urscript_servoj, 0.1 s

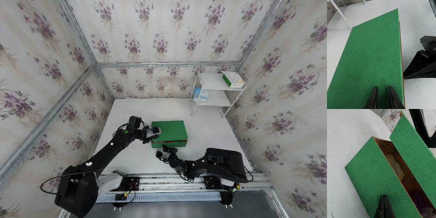R joints 75 108 29 57 42 -30, 207 47 64, 83 50 -26, 52 -51 68, 0. L joints -20 72 45 -25 42 55, 249 95 150, 21 -79 -58, -97 -10 -21, 16. Camera -56 59 788, 64 -1 -77, -2 -100 1
servoj([1.3170, 1.8824, 0.5125, 0.9979, 0.7370, -0.5288]) # right
rq_move(255) # right
servoj([-0.3414, 1.2579, 0.7873, -0.4373, 0.7370, 0.9600]) # left
rq_move(212) # left

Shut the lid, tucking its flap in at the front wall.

servoj([1.3147, 1.8826, 0.5123, 0.9977, 0.7384, -0.5287]) # right
servoj([-0.3369, 1.3006, 0.7441, -0.4593, 0.7225, 0.9536]) # left
rq_move(211) # left
